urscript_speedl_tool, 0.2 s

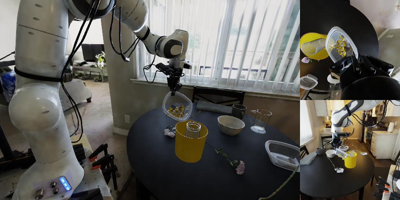R 134 318 818, -7 99 10, -38 -12 92, 14. Camera 608, 0 40 91, 100 0 0

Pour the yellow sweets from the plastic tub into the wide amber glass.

speedl(in_tool([0.000, 0.002, 0.000, -0.01, -0.01, 0.01]), a=5)
rq_move(255)
